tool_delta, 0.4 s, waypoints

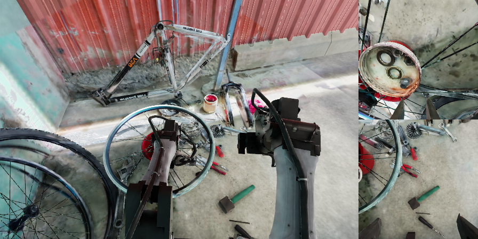R 241 501 335, 2 87 49, 100 1 -6, 92. L -67 692 393, -8 97 23, -22 21 -95, 24. Camera 924, -2 73 68, 100 3 0

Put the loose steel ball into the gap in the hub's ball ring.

L510503540487500509499
